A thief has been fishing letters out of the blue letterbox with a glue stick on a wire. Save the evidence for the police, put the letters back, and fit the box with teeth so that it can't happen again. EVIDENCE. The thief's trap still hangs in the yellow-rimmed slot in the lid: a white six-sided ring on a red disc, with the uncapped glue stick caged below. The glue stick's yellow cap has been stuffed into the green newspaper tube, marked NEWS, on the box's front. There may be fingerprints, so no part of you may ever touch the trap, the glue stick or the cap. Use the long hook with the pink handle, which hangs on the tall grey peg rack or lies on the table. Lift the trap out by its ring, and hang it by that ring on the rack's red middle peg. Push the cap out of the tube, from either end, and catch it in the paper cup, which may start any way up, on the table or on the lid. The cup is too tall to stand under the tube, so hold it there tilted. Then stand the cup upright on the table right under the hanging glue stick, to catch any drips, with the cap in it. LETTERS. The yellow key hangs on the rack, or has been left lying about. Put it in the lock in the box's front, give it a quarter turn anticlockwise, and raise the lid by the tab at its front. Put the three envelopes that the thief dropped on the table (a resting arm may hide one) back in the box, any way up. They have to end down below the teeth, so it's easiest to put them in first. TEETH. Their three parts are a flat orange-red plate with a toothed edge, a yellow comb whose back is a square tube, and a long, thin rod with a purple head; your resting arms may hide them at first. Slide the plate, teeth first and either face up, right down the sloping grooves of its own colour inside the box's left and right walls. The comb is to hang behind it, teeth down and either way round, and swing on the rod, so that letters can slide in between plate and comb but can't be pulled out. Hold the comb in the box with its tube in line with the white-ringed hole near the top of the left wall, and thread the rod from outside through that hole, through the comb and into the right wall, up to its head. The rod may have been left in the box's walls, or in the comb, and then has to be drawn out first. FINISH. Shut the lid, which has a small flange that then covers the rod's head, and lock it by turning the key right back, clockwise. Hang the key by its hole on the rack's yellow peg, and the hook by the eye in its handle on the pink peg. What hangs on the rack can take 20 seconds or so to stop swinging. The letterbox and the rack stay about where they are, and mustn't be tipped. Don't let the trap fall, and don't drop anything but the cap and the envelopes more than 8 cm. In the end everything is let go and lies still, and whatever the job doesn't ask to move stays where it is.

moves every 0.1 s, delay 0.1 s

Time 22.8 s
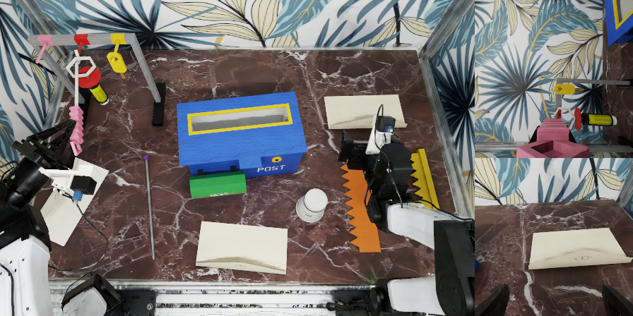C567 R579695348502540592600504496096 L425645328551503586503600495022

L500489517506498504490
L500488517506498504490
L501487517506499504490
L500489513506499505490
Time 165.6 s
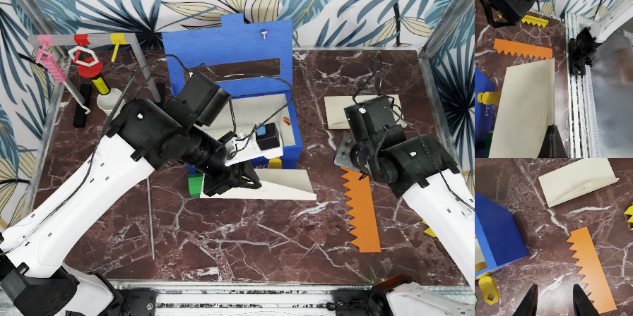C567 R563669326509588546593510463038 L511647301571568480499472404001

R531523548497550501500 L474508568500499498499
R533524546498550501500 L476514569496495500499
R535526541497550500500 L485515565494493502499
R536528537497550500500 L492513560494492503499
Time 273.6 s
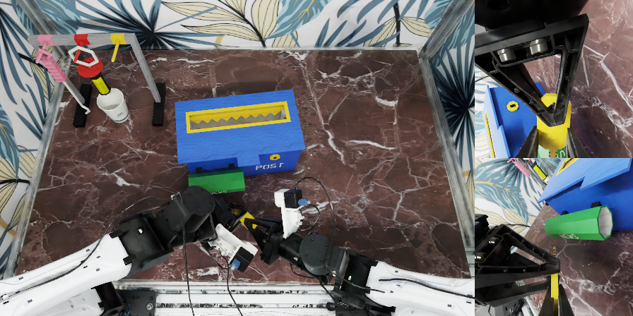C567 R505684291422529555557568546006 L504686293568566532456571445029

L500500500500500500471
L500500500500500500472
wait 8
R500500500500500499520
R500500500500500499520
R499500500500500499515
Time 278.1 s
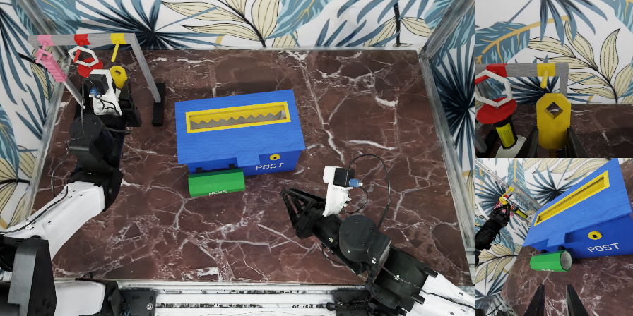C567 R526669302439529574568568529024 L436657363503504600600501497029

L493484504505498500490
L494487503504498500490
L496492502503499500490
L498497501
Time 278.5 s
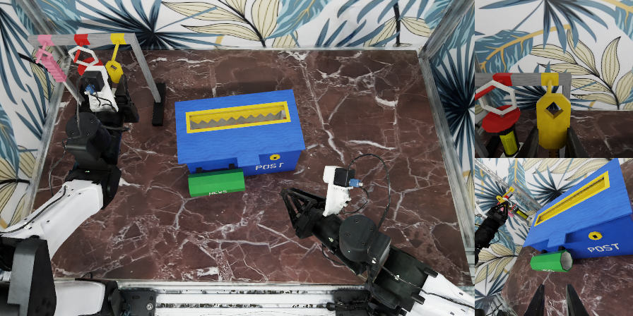C567 R526669302439529574567568529024 L435654364502500600600501498029

hold
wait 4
L499501502
L498501504500499499490
L498502506
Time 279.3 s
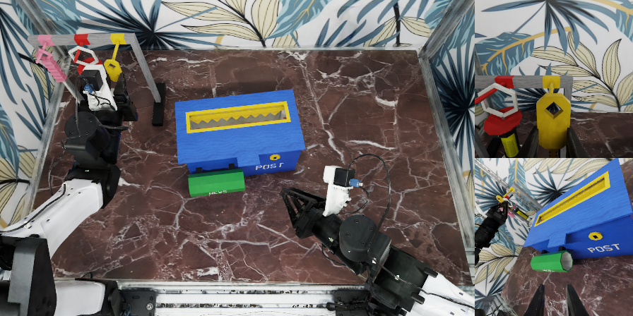C567 R526669302439529574567568529024 L434653365501500600600501499029

L498503507
L498502506
L499501505
L500500503
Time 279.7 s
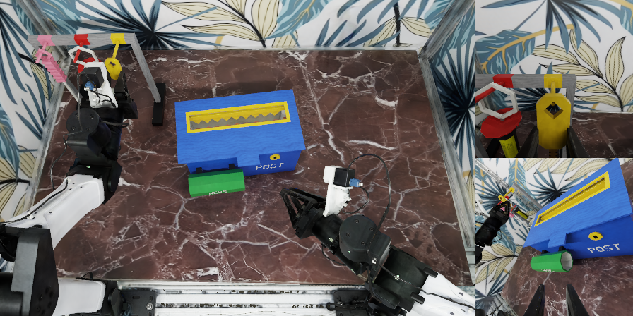C567 R526669302439529574567568529024 L434655367500500600600501500029

L500499502
hold
hold
hold
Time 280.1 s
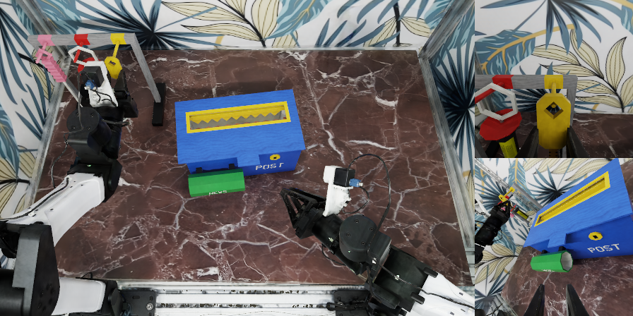C567 R526669302439529574567568529024 L433655367500500600600500500029

hold
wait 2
L501500501
L501501503
L501501505
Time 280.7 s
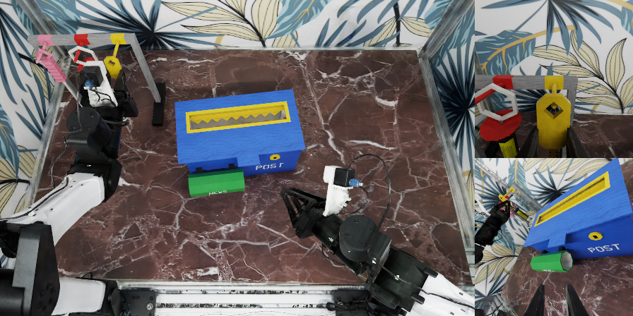C567 R526669302439529574567568529024 L433654368500500600600500500029

L501501505
L501501505
L500500505499501500490
L500500508
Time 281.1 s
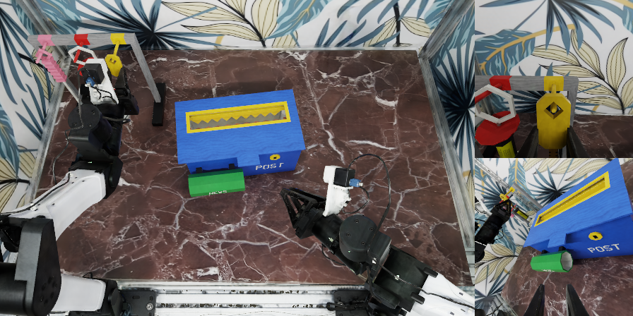C567 R526669302439529574567568529024 L433655369500500600600500500029

L500501510
L501504512
L500505512
L500505510
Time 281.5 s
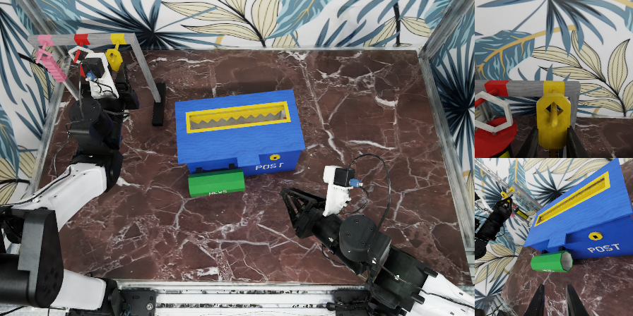C567 R526669302439529574567568529024 L433655373500499600600500500029

L500505507
L501506506
L501506505
L501505504
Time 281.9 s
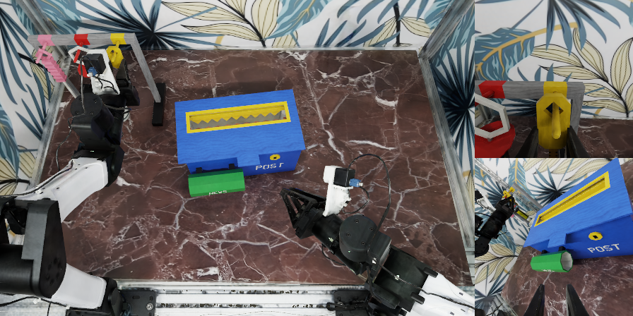C567 R526669302439529574567568529024 L433656376500500600600500500029

L501502502
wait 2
L502501500
L502501500
L502501500
L502501500
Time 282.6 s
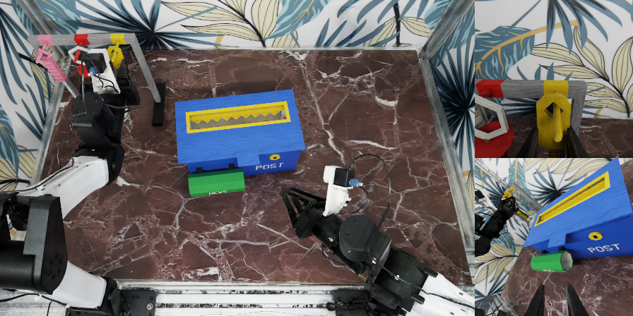C567 R526669302439529574567568529024 L433656376500500600600500500029

hold
hold
hold
hold
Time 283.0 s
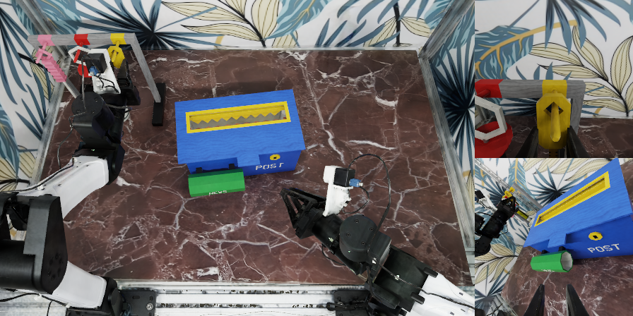C567 R526669302439529574567568529024 L433657376500501600600500500029

L500501500500500500514
L500501500500500500513
L500500500500500500512
L500501499
hold
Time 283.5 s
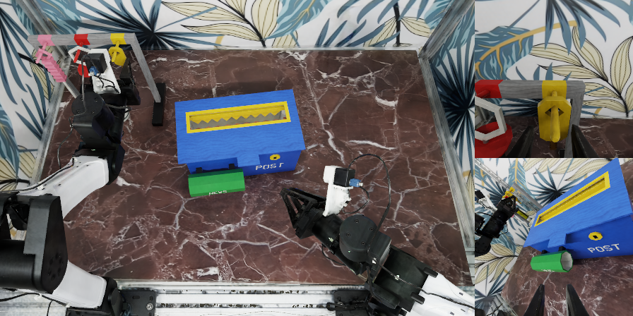C567 R526669302439529574567568529024 L433656376500500600600500500041

hold
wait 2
L500501492
L500501485
L500501477
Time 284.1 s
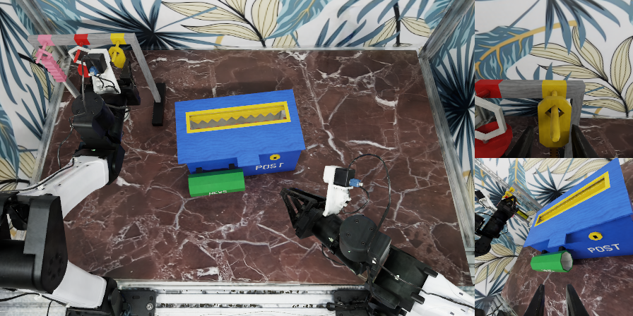C567 R526669302439529574567568529024 L433658376500501600600500500041

L500496472
L501492458502499500500
L502493447501499500500
L503493439502499500500
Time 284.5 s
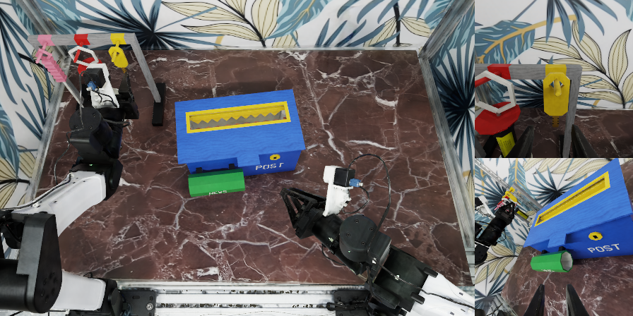C567 R526669302439529574567568529024 L433659366500503600600500500041

L503491440
L503496460
L501503480
L499510495496499501500
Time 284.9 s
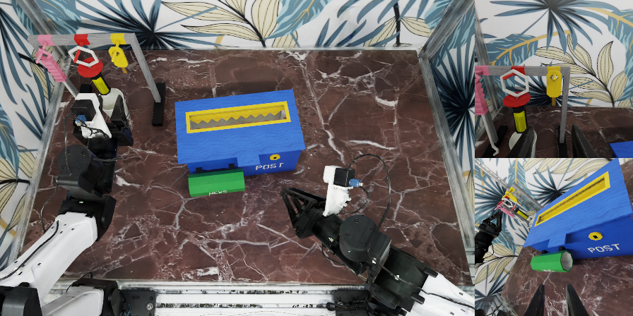C567 R526669302439529574567568529024 L433653350501496600600499499041

L500515498495499501500
L500514497495499501500
L501514497495499501500
L500511498496499501500
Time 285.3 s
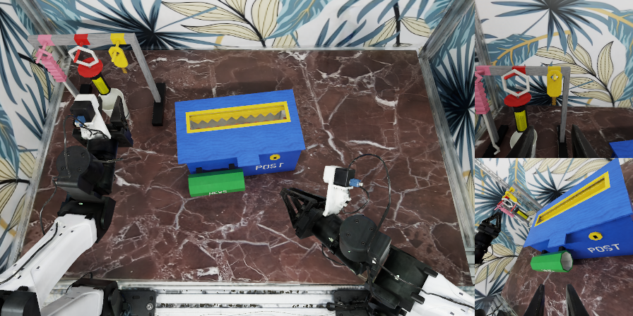C567 R526669302439529574567568529024 L433654349501498600600499499041

L500506499
hold
hold
hold
